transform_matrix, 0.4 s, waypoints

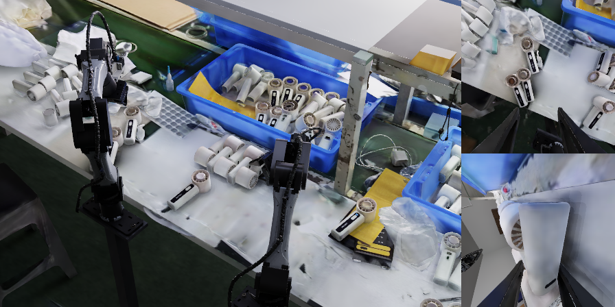R 416 62 32, -2 86 -51, -4 -51 -86, 50. L 217 463 238, 43 18 -88, 39 -92 0, 57. Camera -778 -762 1313, 61 47 -64, 61 -79 0
right matrix: 0.999 -0.038 -0.018 0.416 -0.003 -0.507 0.862 0.062 -0.042 -0.861 -0.507 0.032; gripper: 0.050
left matrix: 0.816 0.389 0.429 0.217 0.344 -0.921 0.182 0.463 0.466 -0.001 -0.885 0.238; gripper: 0.057

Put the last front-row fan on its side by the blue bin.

right matrix: 0.999 -0.031 0.005 0.401 -0.022 -0.575 0.818 0.023 -0.023 -0.818 -0.575 0.059
left matrix: 0.833 0.340 0.437 0.214 0.248 -0.935 0.254 0.412 0.495 -0.103 -0.863 0.220; gripper: 0.058
